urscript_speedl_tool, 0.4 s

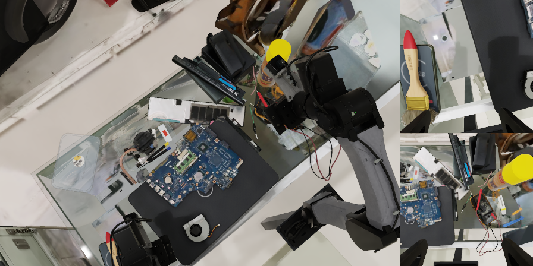R 190 831 298, -28 89 37, 79 -1 62, 92. L -133 1028 -45, -7 99 13, 92 1 39, 85. Camera 1133, 0 97 26, 100 0 0

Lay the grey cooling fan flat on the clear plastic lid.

speedl(in_tool([0.000, 0.000, 0.000, 0.00, 0.00, 0.00]), a=5) # right
rq_move(0) # right
speedl(in_tool([0.007, 0.120, -0.010, 0.00, 0.14, -0.08]), a=5) # left
rq_move(17) # left
